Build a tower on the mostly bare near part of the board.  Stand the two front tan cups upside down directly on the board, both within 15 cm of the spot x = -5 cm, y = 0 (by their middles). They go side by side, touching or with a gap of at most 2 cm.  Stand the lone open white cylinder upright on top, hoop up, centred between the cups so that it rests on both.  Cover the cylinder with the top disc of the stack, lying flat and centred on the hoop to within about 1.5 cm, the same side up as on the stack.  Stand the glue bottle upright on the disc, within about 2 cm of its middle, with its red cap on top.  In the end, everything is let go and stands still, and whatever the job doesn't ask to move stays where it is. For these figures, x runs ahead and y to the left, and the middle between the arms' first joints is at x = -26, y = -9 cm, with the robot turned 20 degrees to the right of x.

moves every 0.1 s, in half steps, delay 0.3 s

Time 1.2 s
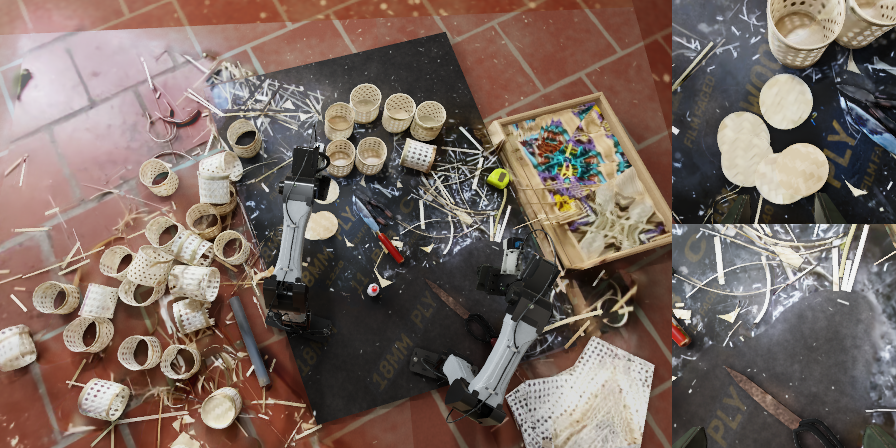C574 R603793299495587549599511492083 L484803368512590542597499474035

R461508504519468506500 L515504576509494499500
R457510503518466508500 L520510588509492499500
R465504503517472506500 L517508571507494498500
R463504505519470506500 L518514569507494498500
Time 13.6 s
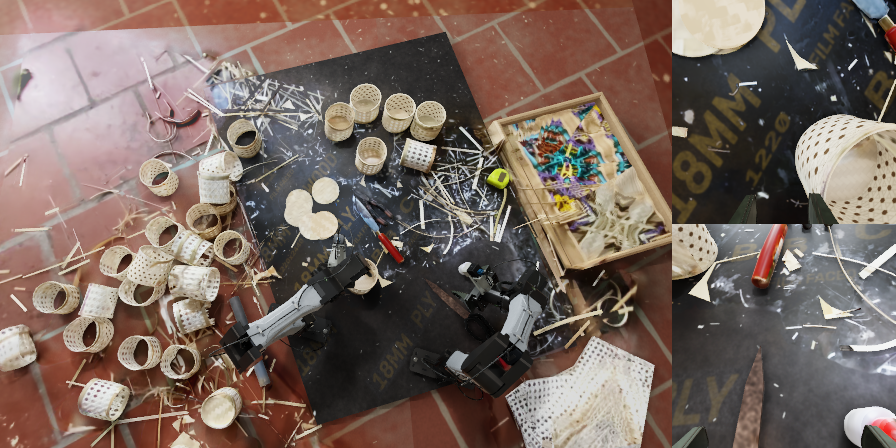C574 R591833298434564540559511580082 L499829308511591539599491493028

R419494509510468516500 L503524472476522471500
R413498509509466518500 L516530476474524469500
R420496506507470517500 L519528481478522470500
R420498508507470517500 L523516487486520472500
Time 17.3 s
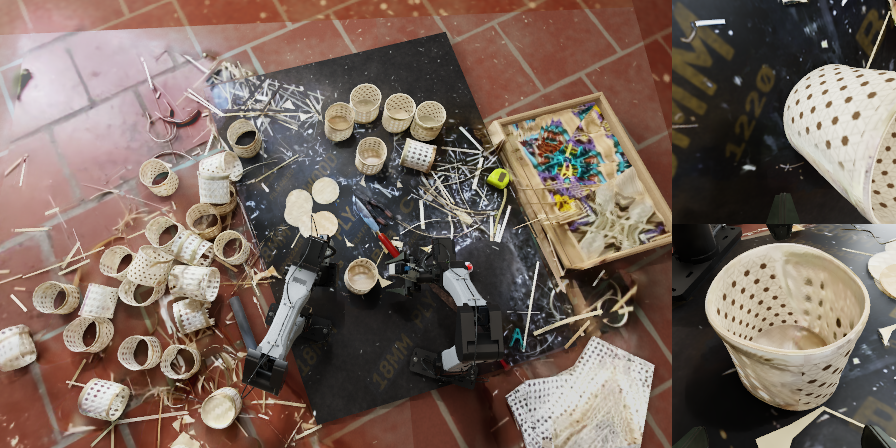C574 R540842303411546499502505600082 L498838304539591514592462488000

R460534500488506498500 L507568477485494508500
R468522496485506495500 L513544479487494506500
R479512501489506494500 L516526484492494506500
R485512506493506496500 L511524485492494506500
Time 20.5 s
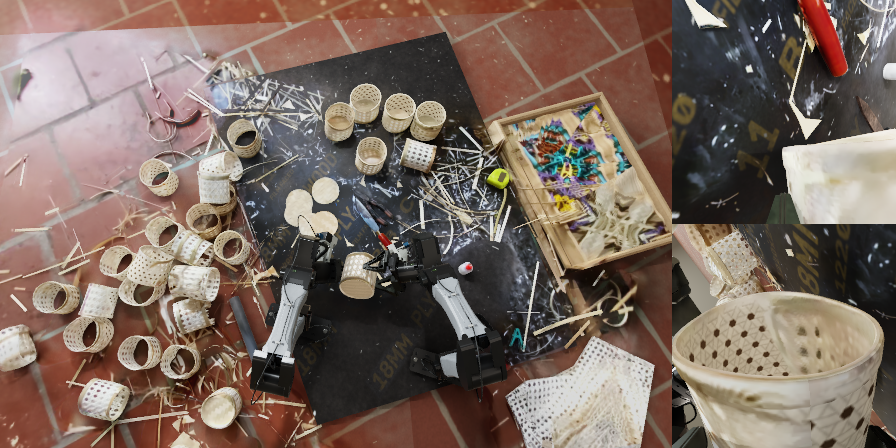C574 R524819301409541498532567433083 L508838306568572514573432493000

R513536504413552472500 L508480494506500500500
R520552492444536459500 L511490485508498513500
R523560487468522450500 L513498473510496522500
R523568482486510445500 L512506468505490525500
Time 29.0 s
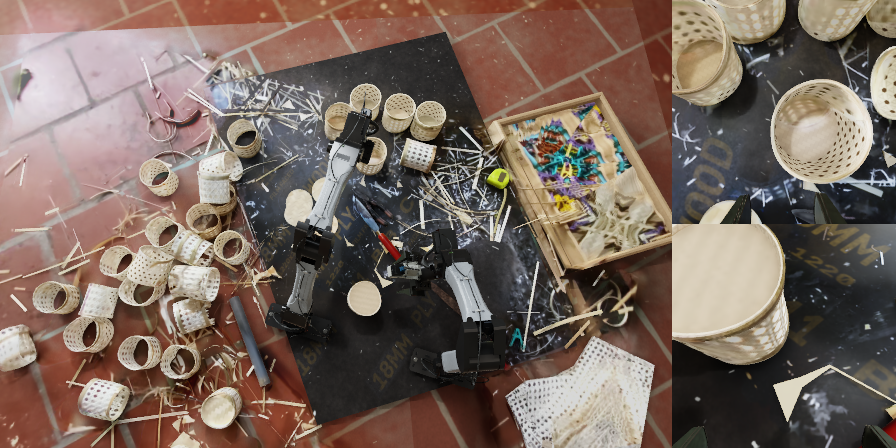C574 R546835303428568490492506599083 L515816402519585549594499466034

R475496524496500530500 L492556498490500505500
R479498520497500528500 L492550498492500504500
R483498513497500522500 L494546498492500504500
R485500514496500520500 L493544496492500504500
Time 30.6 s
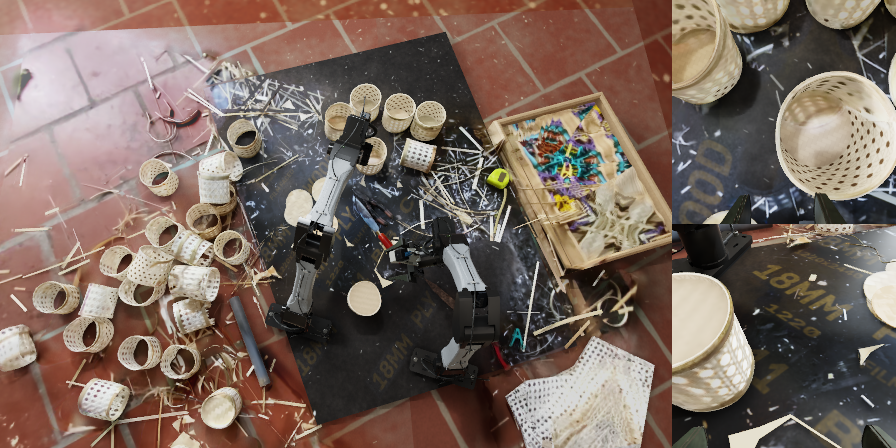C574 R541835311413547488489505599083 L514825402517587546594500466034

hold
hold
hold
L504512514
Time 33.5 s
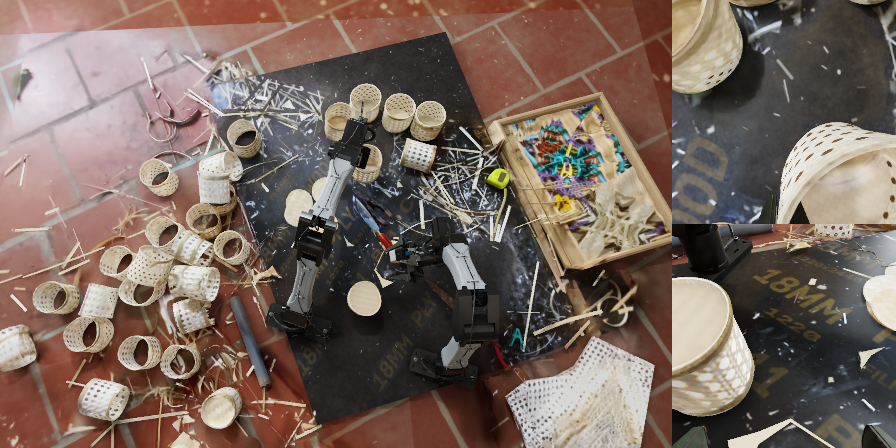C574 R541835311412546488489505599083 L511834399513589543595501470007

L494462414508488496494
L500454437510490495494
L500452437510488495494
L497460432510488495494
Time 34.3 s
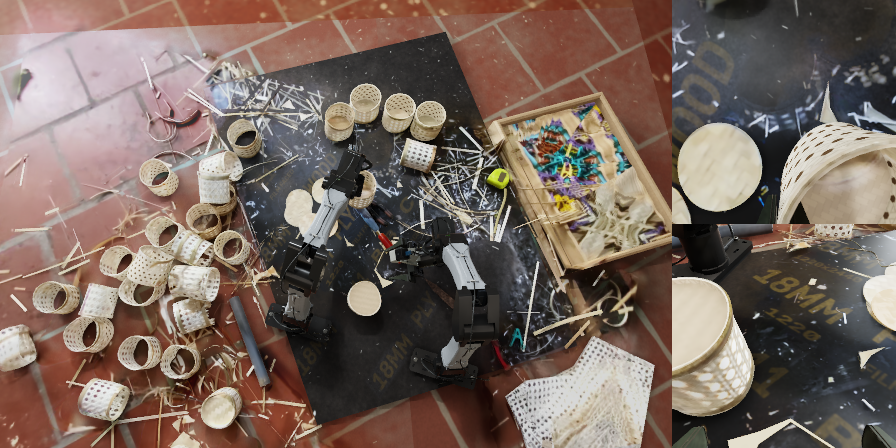C574 R541835311412546488489505599083 L506833375508589544598502480007

L491472417508486496494
L496468440510488495494
L494470441510488495494
L491476432508488496494
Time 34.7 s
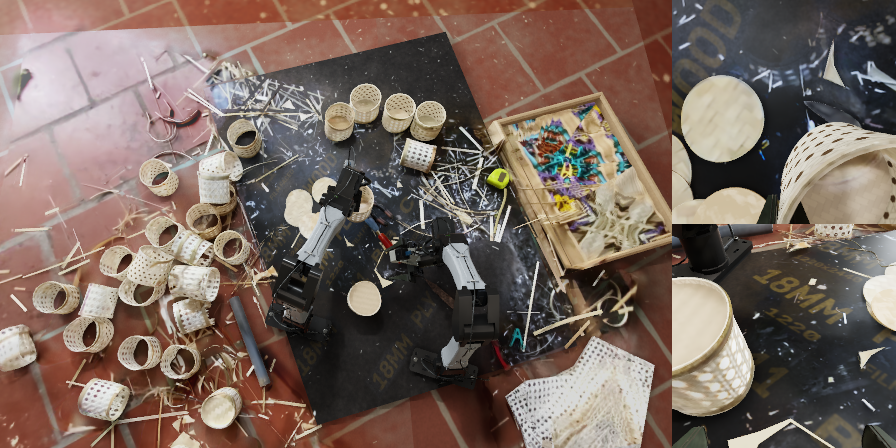C574 R541835311412546488489505599083 L504833363505589545599502484007

L489478418508486496494
L493476437508488496494
L489480436505486497494
L486486428505486497494
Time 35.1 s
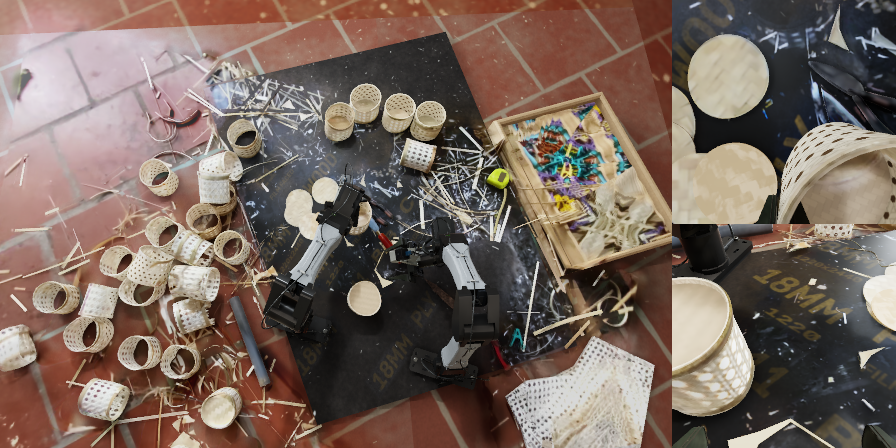C574 R541835311412546488489505599083 L502831351504588547599502489007

L482488414505486497494
L487482437505486497494
L488492441505486497494
L486508434505488497494
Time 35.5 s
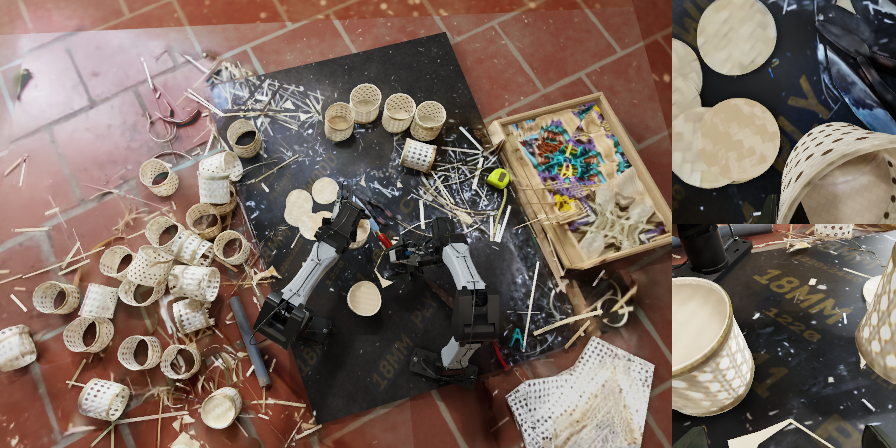C574 R541835311412546488489505599083 L500831339501588547600502493007

L480516420505488497494
L482528431505488497494
L486542445506490496494
L488538465505492497494
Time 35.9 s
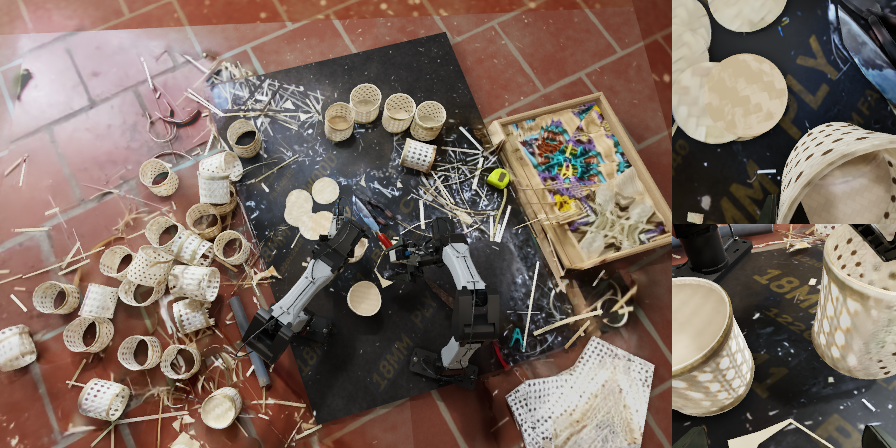C574 R541835311412546488489505599083 L497834328500588548600502496007

L495522484505494497494
L501508498508494496494
L502500501508496496522
L503496499505498497522
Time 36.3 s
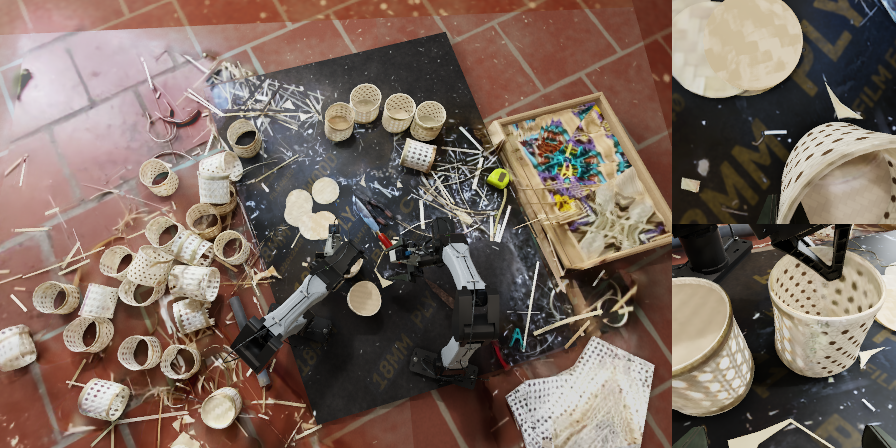C574 R541835311412546488489505599083 L495841320498588547600503499007

L501496498504498499515
L502492501
L502492501
L502492501
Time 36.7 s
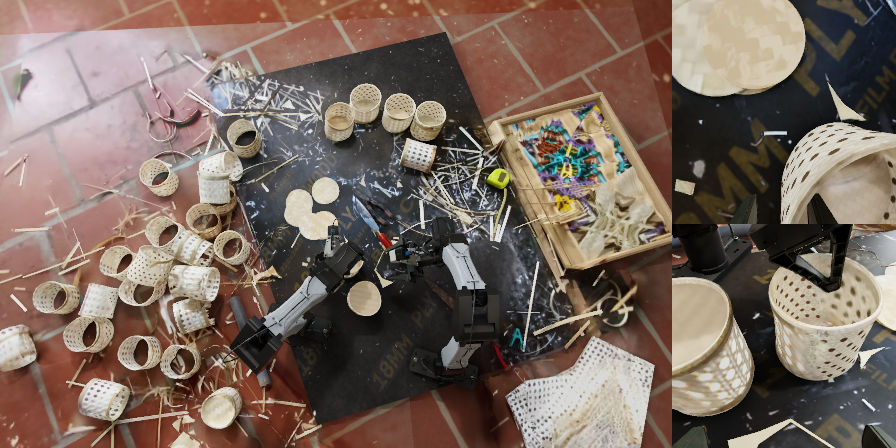C574 R541835311412546488489505599083 L495842320498588548600502500028

R497502501 L502464501
R494504504 L502434501
R487510508 L497412501499500491500
R482512511 L498400506500502481500
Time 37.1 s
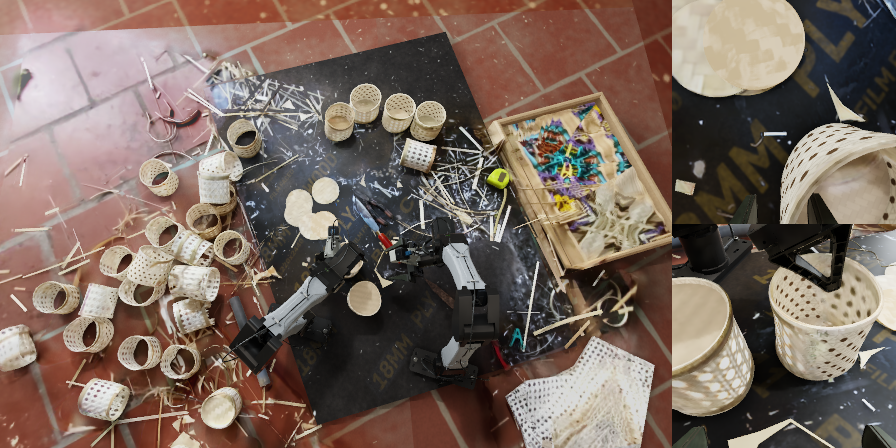C574 R541835311412546488489505599083 L495842319497587548600503500028

R472516514 L478430491488506471500
R463520515 L466462476480510466500
R470514509 L484480478482516471500
R470516509 L503494478480522466473
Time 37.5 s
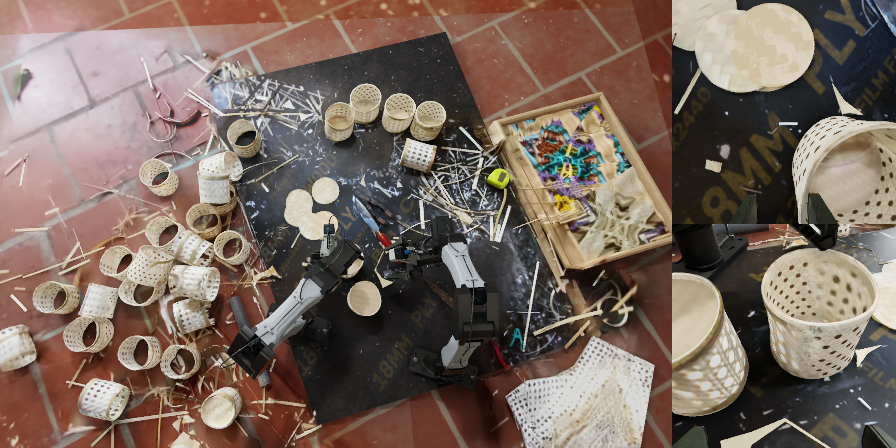C574 R539837313412546489489504599083 L490831318499589546600499504028

R468516515 L503504478476524463472
R472512510 L506502481481522469493
R475508505 L521510486485524470500
R481504506 L526516490484522472500
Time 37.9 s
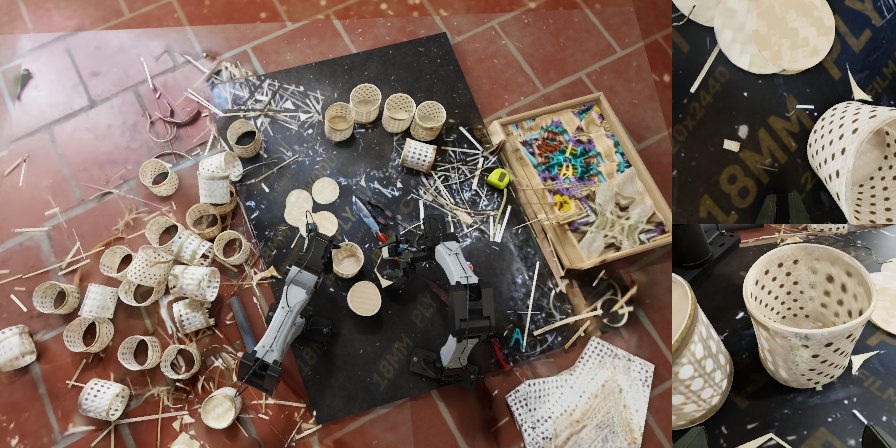C574 R535840316412547489489503599083 L483831315510593535599487508000

R482506505 L522522490483518474500
R484506505 L522522490485514476500
R484504503 L521516492488512477500
R484504503 L518512495492510479500
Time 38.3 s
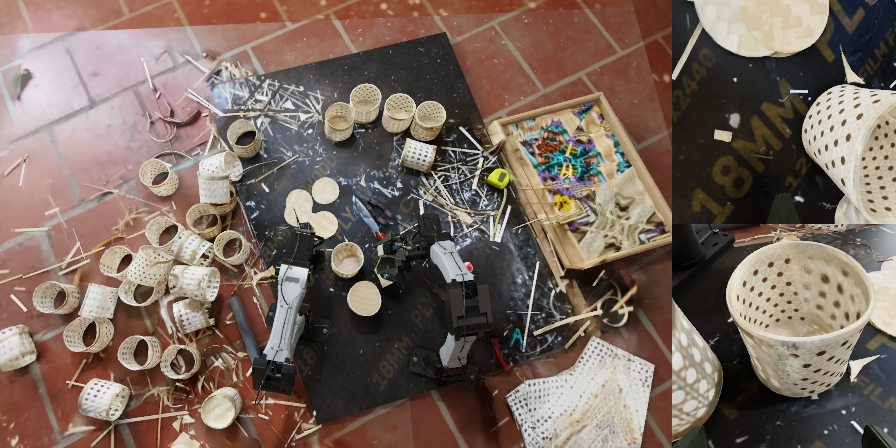C574 R533841317412547488490505599083 L484834314522594527597476503000

R486502504 L517512499492510479500
R487502502 L515514499490510478500
R489502503 L515508499494508481500
R489500501 L515500499499508485500
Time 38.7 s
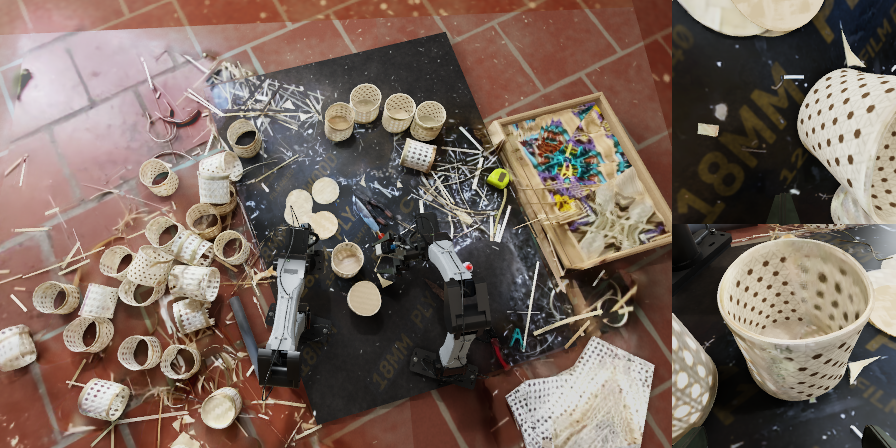C574 R532842317412547488490506599083 L485838312529594520595470503000

R491500501 L515496501502506488500
R491500501 L512496502501504490500
R491500501 L512496502501504490500
R492500499 L510496501501504490500
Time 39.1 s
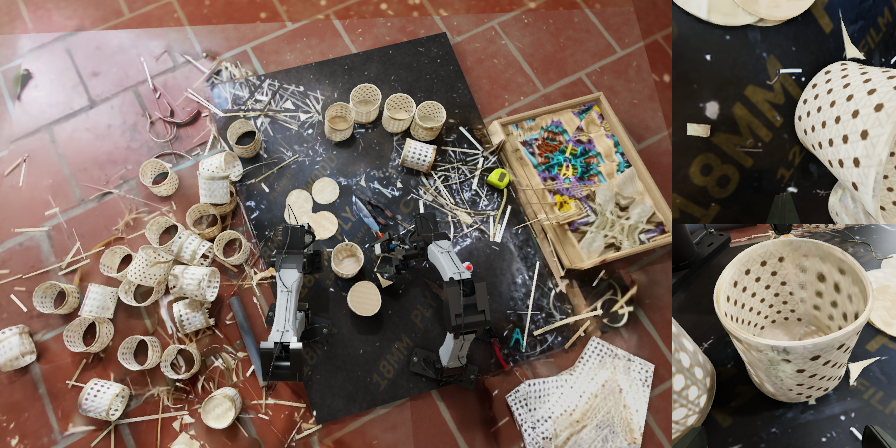C574 R531842317412547488490506599083 L485839312533593517594466502000

R496500501 L510496501501502492500
L506498500
L504500499
hold
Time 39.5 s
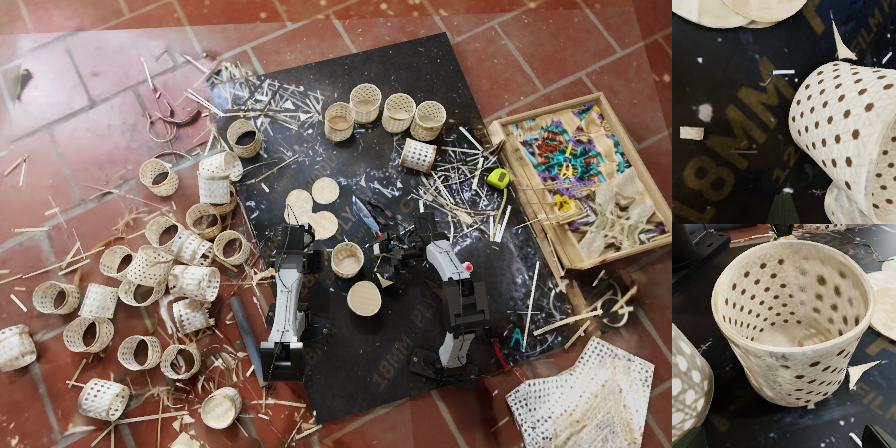C574 R530842318412546488489506599083 L486839312536592517593463501000

hold
hold
hold
R487508502 L510520508
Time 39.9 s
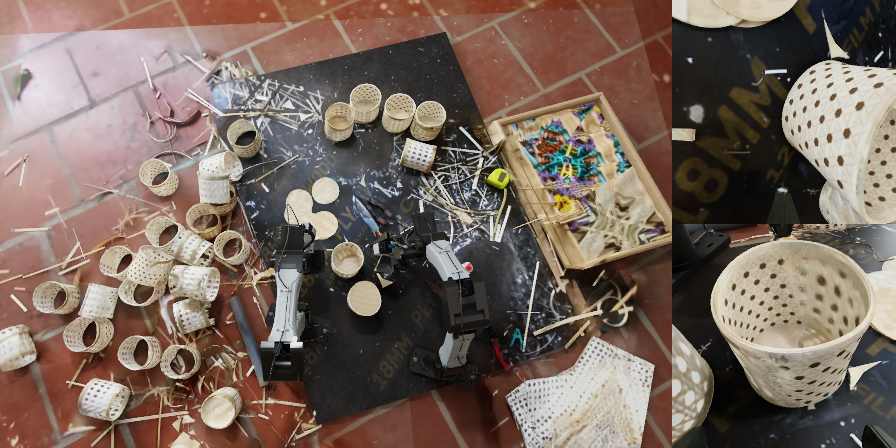C574 R530842318412546488490506599083 L487839312538591517592462500000

R472518501 L522538516
R456532498 L523556507
R451544490490502499500 L516562497493498502500
R460540481484504497500 L519542494492496504500
R473534474481506494500 L525520495494496504500
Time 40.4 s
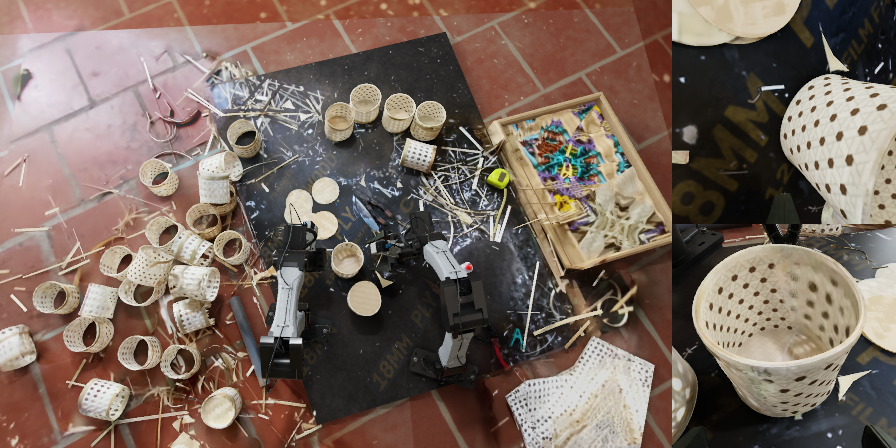C574 R525843321412546490488499599083 L489844316539590519592461498000

R484522478483506494500 L525504502497496503500
R491518482487504494500 L518504502496494505500
R491516482489504494500 L519502500497494503500
R487514481493502496500 L525500500
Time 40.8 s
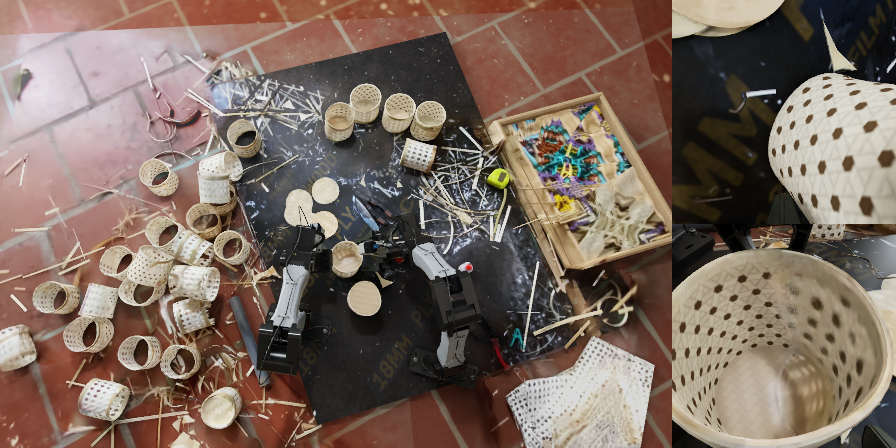C574 R519846320411545489489501599083 L493849315539591517592461498000

R485514482495500496500 L531498502
R481512481495498496500 L537496502498500493500
R481488481 L544488502499502483500
R482462479 L550480502499504470500
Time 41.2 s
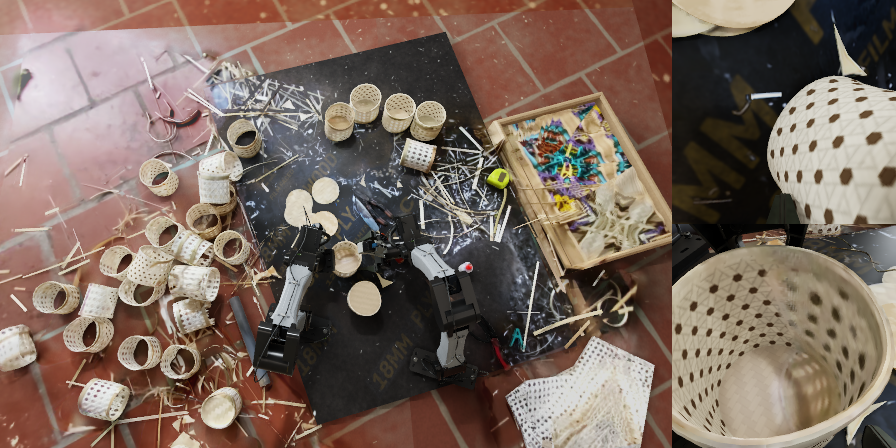C574 R518847320411545490491504600083 L493850315532593518594467502000

R482438484 L551462506502506456500
R484410497506496500500 L546450502500508448500
R480388502511494506500 L546434509505510441500
R478382503512494508500 L545424510507512439500
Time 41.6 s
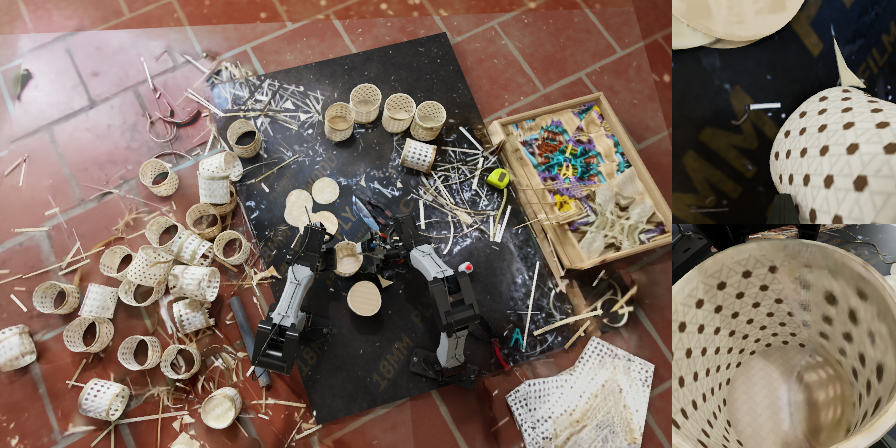C574 R519848318413548488493511599083 L494850317534592519593464504000

R480386502512494508500 L547416511510514438500
R483390501510494509500 L546410515513514439500
R484412499471516505500 L538422512514516452500
R485436495432538501500 L529438507512516464500
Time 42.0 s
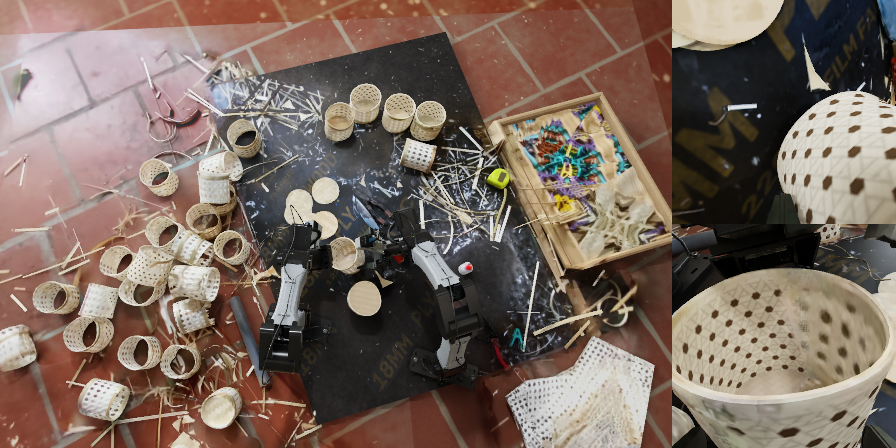C574 R518835320414550488493511599083 L496845318553582520583445508000

R487454489398556498500 L522450503511516474500
R487460489378566494500 L517456499509516478500
R487462489370572493500 L521460499509516480500
R486462491366574492500 L528464497508516482500
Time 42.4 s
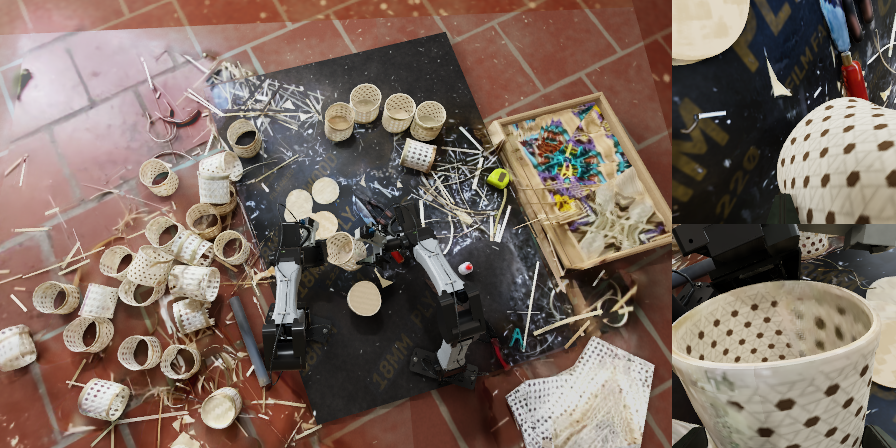C574 R517829321414549489507534594083 L496841320563574523575434506000

R485460493366576492500 L534464492508516482500
R485462493364576491500 L542466486506520481500
R482462492364574491500 L547462486507520477500
R478466489366572492500 L549460486508522475500
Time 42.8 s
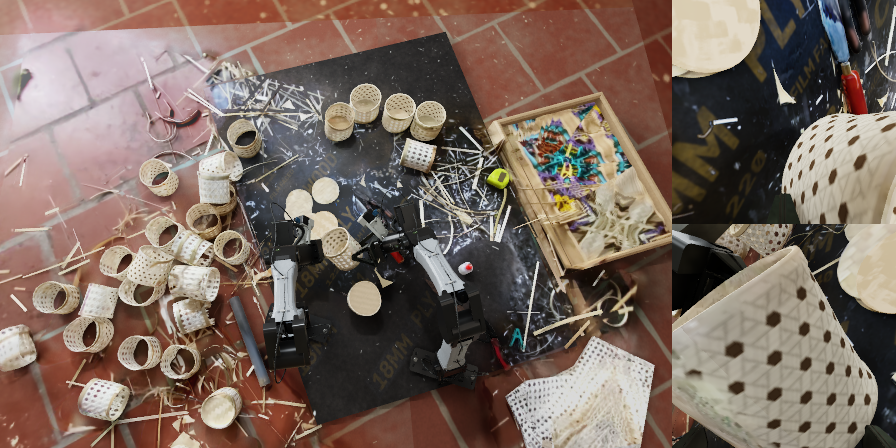C574 R518828320413549490540580546082 L493840322561575525576436508000

R478470489366572490500 L551458485507522473500
R478476489365572488500 L552456488509522473500
R479478487367570488500 L551454491509522471500
R480478485369568489500 L546452494511520474500
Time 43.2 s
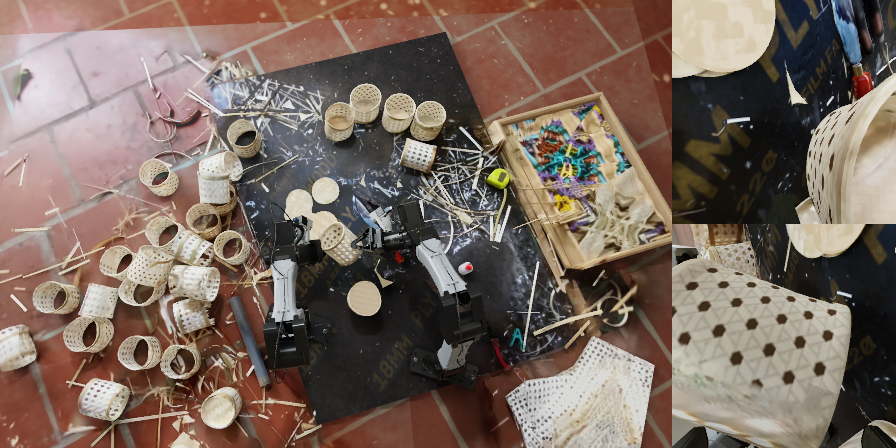C574 R518825321412548492547582468082 L492841320559577524577437509000

R480478485371566489500 L537452495510518476500
R480480483371566489500 L527454502510514482500
R489498475410544479500 L522464497510506495500
R497516470447520470500 L518474491511498510500
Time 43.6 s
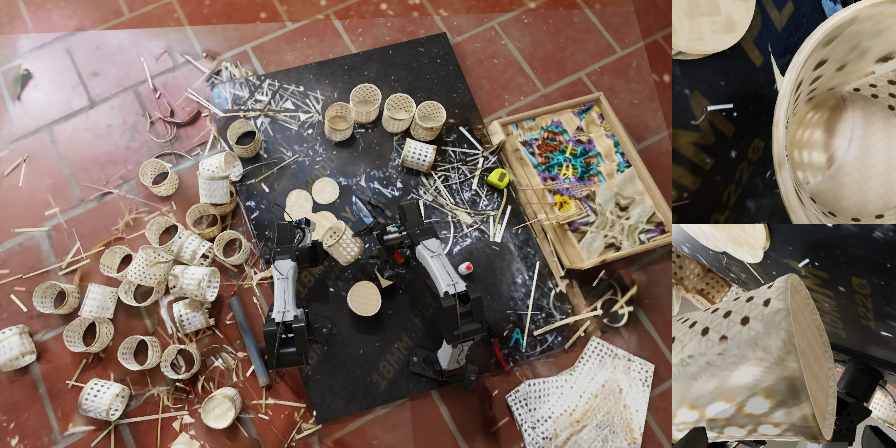C574 R516824322413549493528538412082 L495840318565574520574433506000

R500532466479500462500 L517484480508492520500
R501550465495488458500 L515498473503484524500
R502564463502482456500 L511508472497480528500
R506568462506478456500 L506510475495476530500
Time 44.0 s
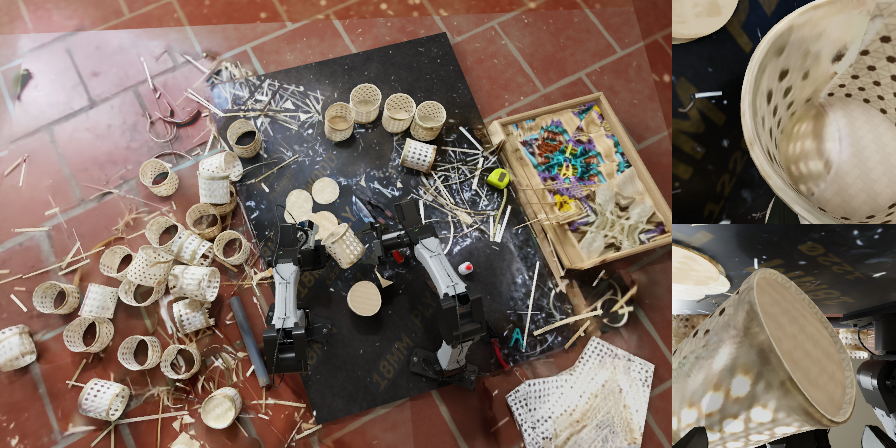C574 R516824321418556491512501401082 L496839315561577521578438503000

R508570463509478454500 L502508480496472530500
R509570461509476454500 L500510481496470532500
R508560463505480466500 L497510489498474525500
R507550465503486478500 L494510500500476519500
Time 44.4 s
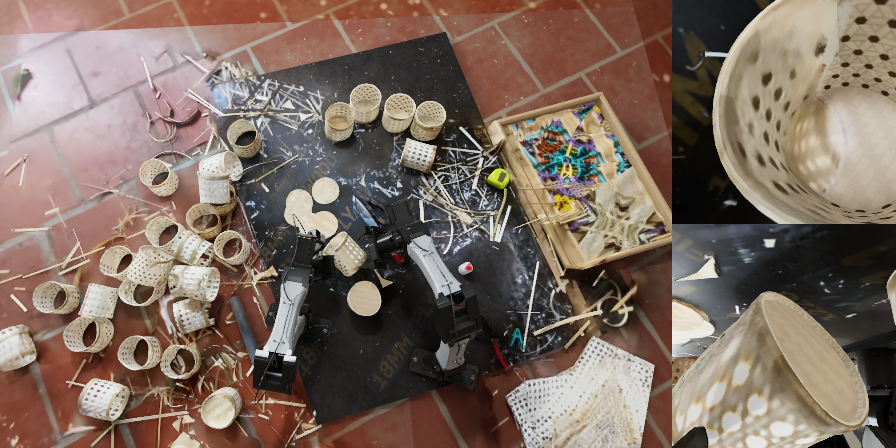C574 R517831319433573488517500402082 L498842307545587520588452508000

R510554463500488481500 L493512502502482513500
R512562456499490479500 L494518500502488513500
R518562458496490480500 L484514499503492511500
R523562461494490479500 L472508497501492509500
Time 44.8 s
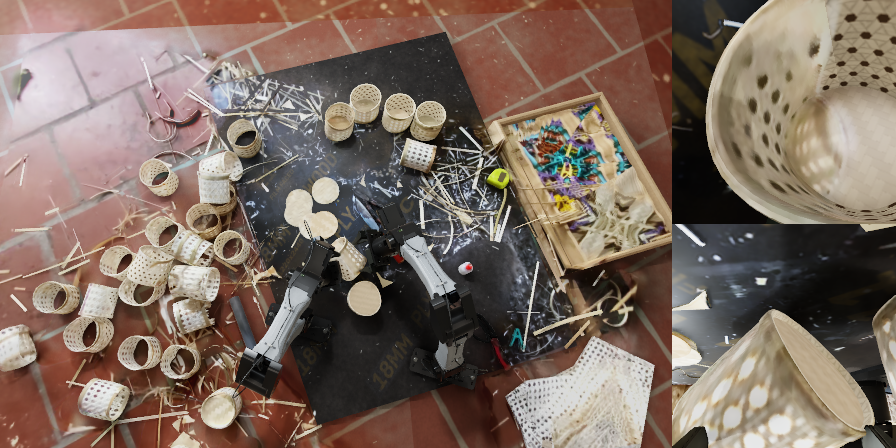C574 R517834317439579487521501402082 L499844304535591521591462516000

R526562464492490479508 L464498501504494508500
R528562465492492479508 L459494503504498506500
R547550473492492479500 L459476503504502506500
R563530481492494480500 L463458503503504503500
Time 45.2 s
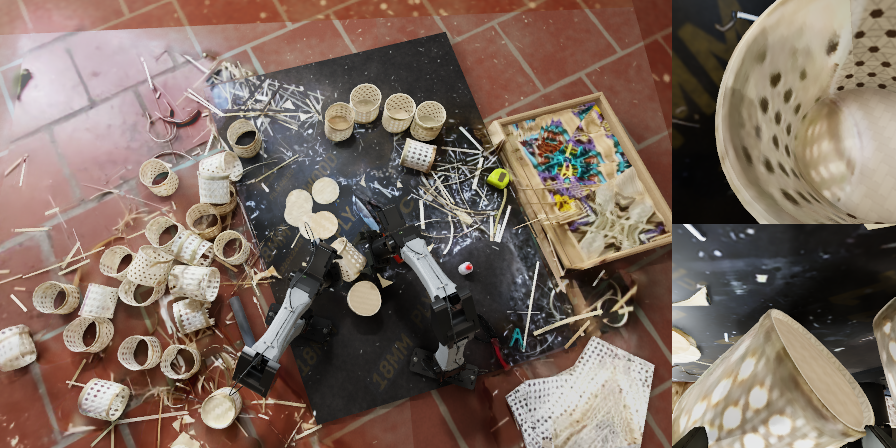C574 R517834316439579488523503403086 L497845304532592521591464519000

R575516484490496484500 L480444508506508500500
R568506493494496487500 L496440520513508498500
R554498503501494492500 L501450515511508499500
R546490513504496493500 L501460511509504499500
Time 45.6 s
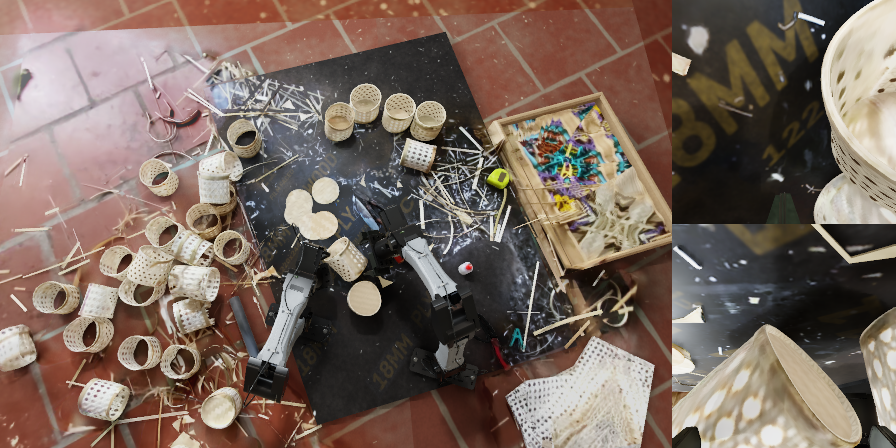C574 R522836315444582485524499403090 L489843302529594519592467523000

R542490514506496494500 L500462513509502499500
R538492512506498496500 L499464510508502501500
R537494510504498495500 L499466510508500501500
R535492509504498495500 L499468510506500500500
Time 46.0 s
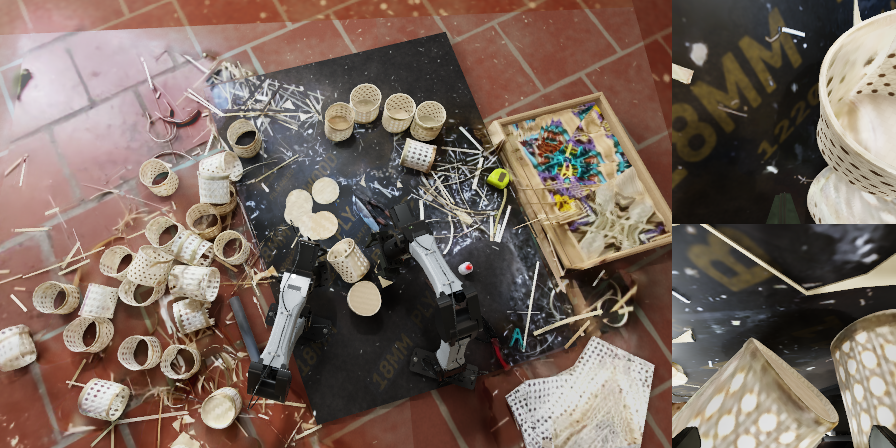C574 R527835315446582483526497403090 L490839303530593520592466520000

R533492509504498495500 L499468510506500500500
R534494507504498495500 L499466510508500501500
R530496505502498494500 L499470510508500501500
R525498506502498494500 L499474510506500500500
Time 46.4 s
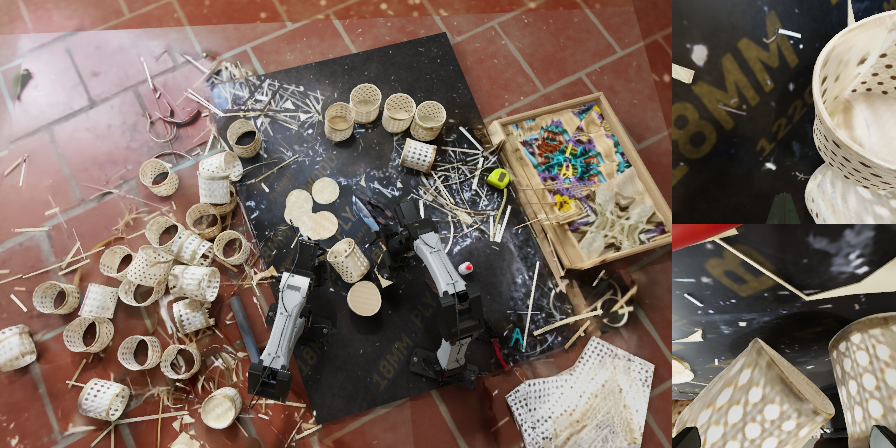C574 R530833316445582483526498403090 L489838303530593521592466519000

R522502505504498495500 L499476508506500500500
R520506502 L499476508506500500500
R521506500 L499476508506500500500
R521506500500500494500 L499482508
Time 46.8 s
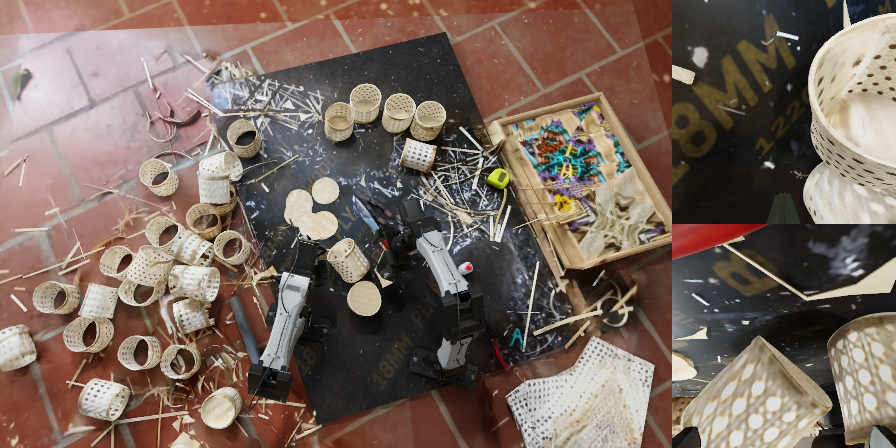C574 R531832317445582483527498404090 L489837304530593521592466519000

R517506499 L499490504
R511504497 L497496501
R505502497
R503502497
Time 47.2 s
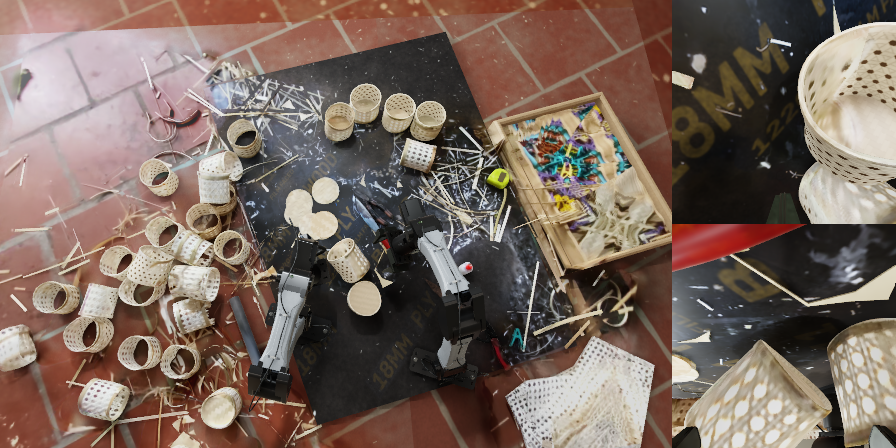C574 R533832317447583484526498404090 L490834304530592523592465518000

hold
hold
R501500498523464507500 L495494503496498501500
R501500498548426515500 L492488506494498500500
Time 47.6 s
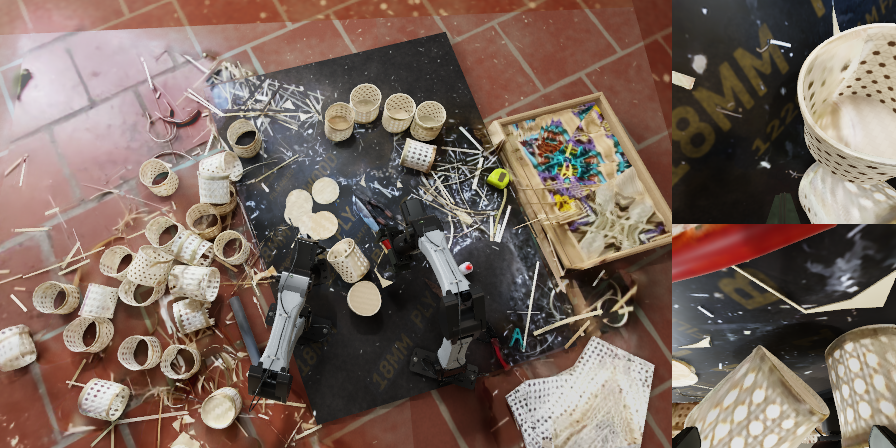C574 R534833317448584484527498404090 L489834304530593523592465518000

R501500498567396522500 L486474517487496496500
R499500497576380525500 L482468522477496493500
R499500497582374527500 L488464532472498489538
R499500497584370527500 L494464538472500489538
R499500497584368527500 L506472546473498487521
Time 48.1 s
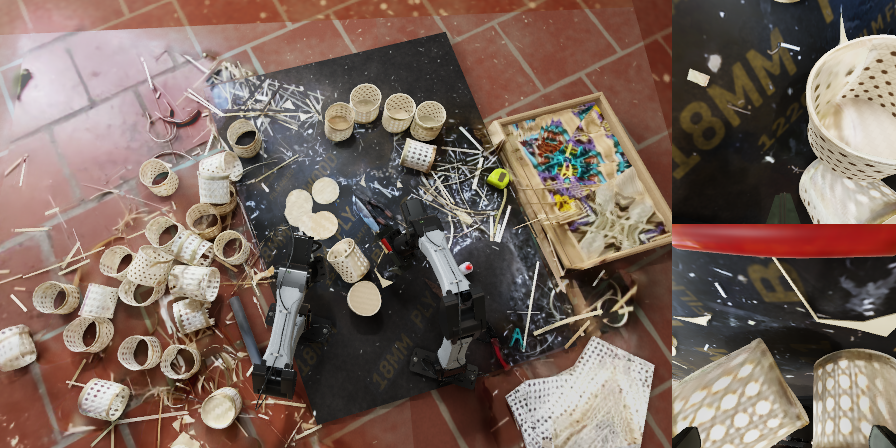C574 R534833317447583484561525425090 L486830306529594517591468526000

R499500496586366528500 L513480551473496487500
R499500497586366528500 L517490550475494488500
R499500497586366528500 L520496549475492488500
R499500497586366528500 L518510535478492489500
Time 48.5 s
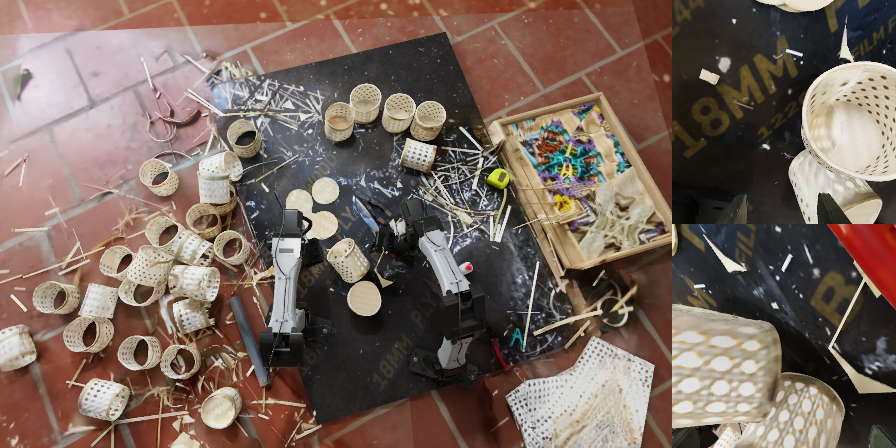C574 R535833316446582483584553490090 L485824313532595501589469534038

R499500497586366528500 L515522524484494493500
R497500497586366528500 L513532511489494494500
R497500497586366528500 L511536504493496496500
R497498497585366530500 L511536499495496496500
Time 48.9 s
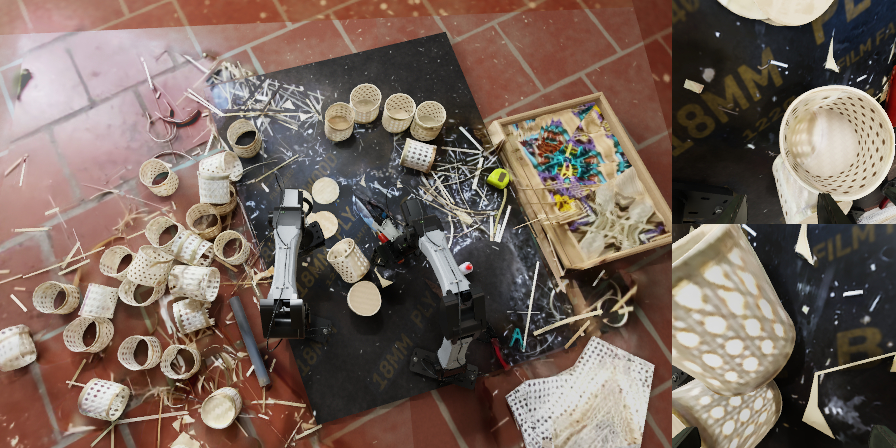C574 R536834316446582482558552563090 L486825319536593490587470539038

R497498495583366529500 L509538486491496495500
R499500496562408529492 L509532484489498496500
R501500496537450529492 L509524486489498496500
R506500494515488537500 L508520488490498497500
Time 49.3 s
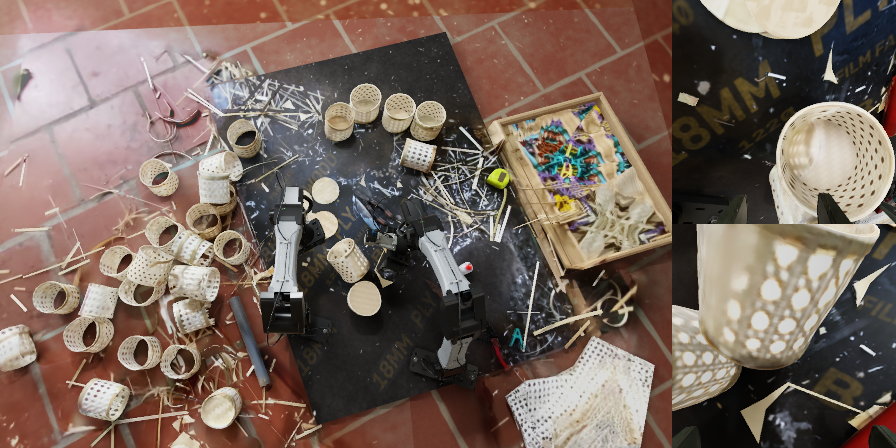C574 R537834317447583481498521598090 L487828322536593492587469539038

R504492499507510544500 L508520488490498497500
R506484496502520551500 L508518488491498495500
R499472496500522552500 L508518488491498495500
R491464495500516544500 L508516490492498498500
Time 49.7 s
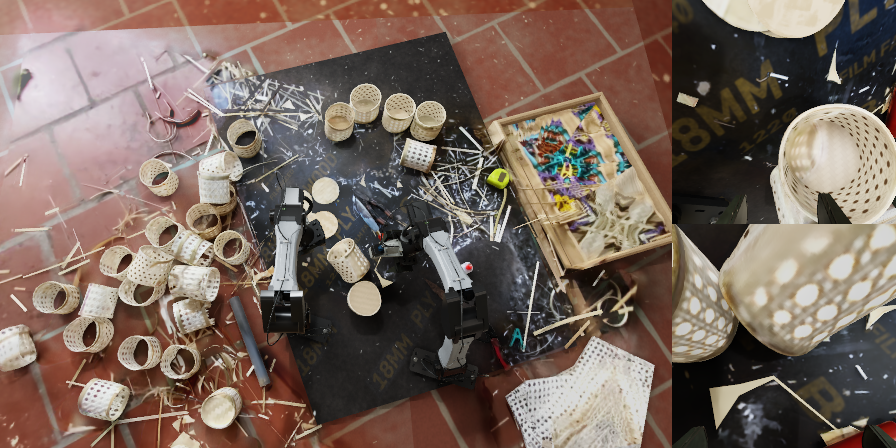C574 R541839317440578482481508598083 L487828321536593492587470539038

R489464496501514542500 L506510494
R490466497501516542500 L503504497
R495468496500518540500
R495468496498518537500
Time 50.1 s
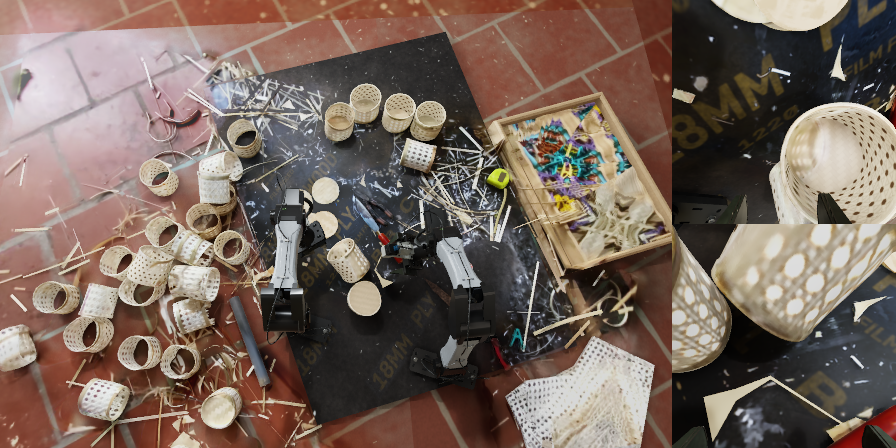C574 R543841317425566489490505599083 L487830320538592489586470542038

R494466498496516537500
R492466498497512528500
R490466497500508521500
R489468496501504515500
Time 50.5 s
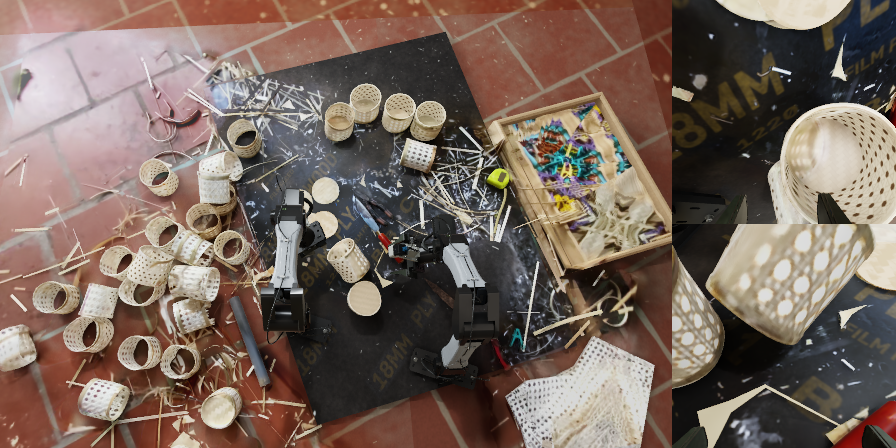C574 R544841317416554496499505600083 L487830320538592489585470542038

R488470498502502513500
R490470499503502511500
R492472499503502511500
R492478499501500509500
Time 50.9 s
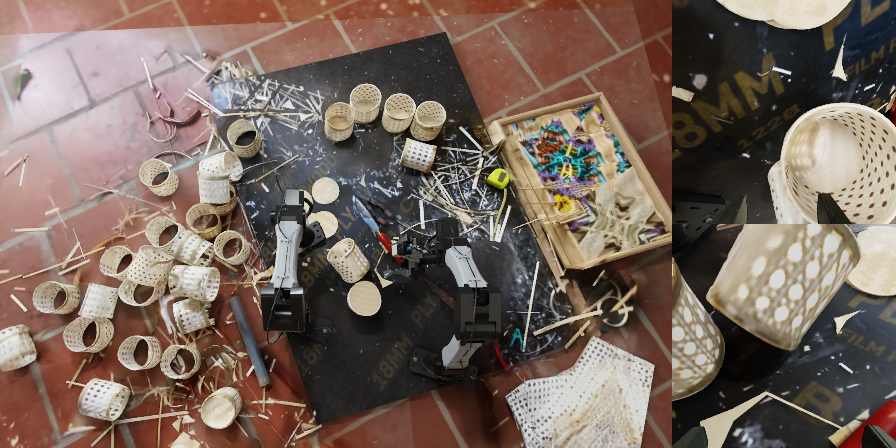C574 R544841316414550498501507600083 L487830320538592489585470542038

R494486500
R498494499
hold
hold
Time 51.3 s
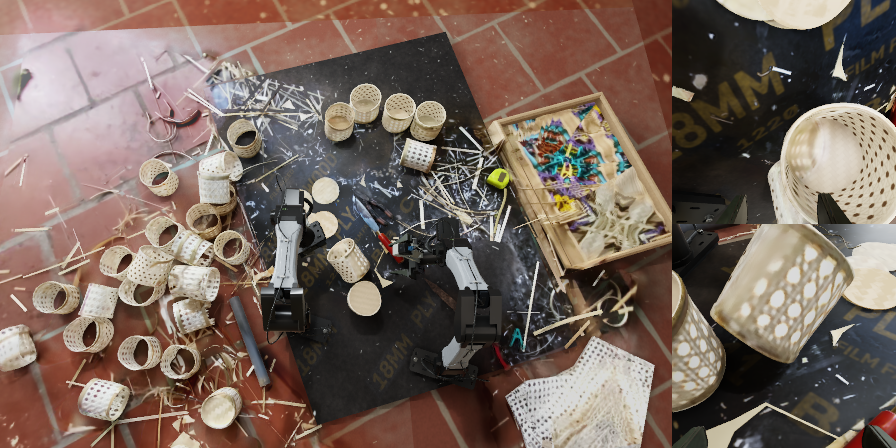C574 R543838316411547499501506600083 L487830320538592489585470542038

hold
hold
L508512496
L514524490
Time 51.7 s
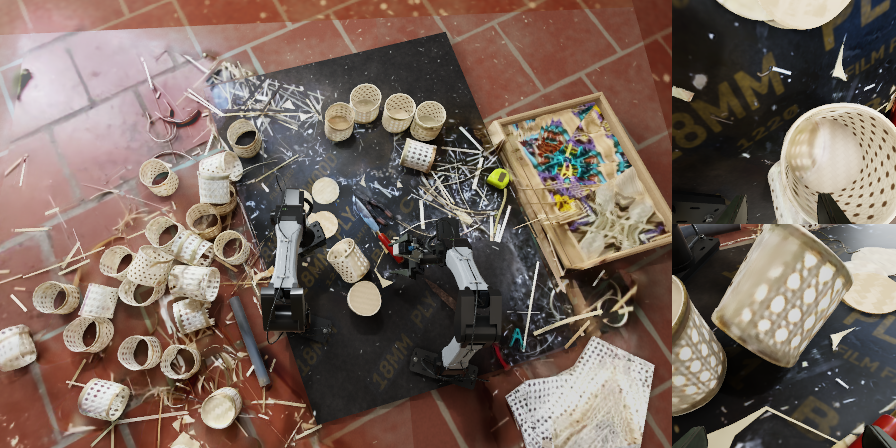C574 R543837316411546499501506600083 L487830320538592489585470542038

L526540479
L531546474
L530540472
L528532473
L523520482503494499500
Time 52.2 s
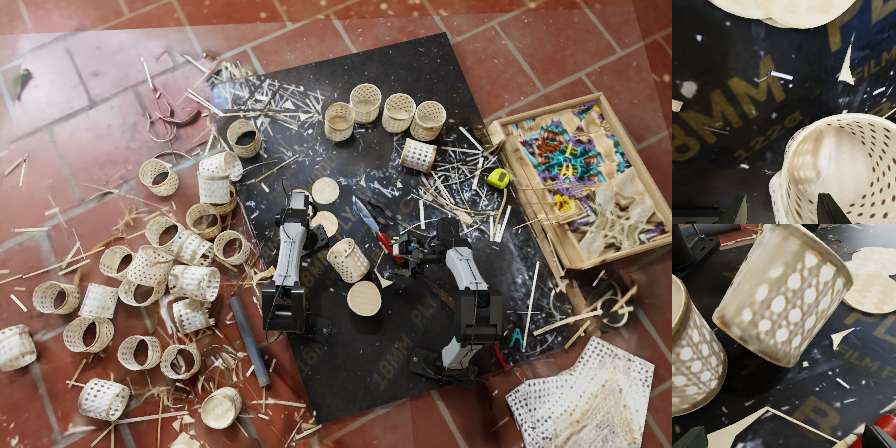C574 R543837316411546498501506600083 L491838318537592487587471540038

L518512485503494499500
L511500493503496497462
L505494497503496497462
L503490503505498497488
